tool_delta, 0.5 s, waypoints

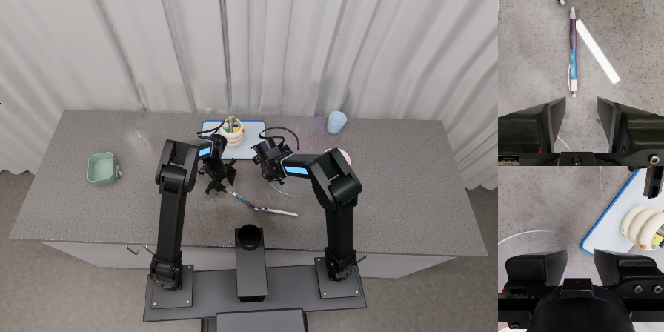R 54 984 548, -17 86 47, -60 -47 65, 34. L -79 1045 485, 28 94 -19, -59 1 -81, 36. Camera 1116, 0 87 49, 100 0 0

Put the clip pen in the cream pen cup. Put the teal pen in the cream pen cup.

R497360473540530597501 L510488517500500498501
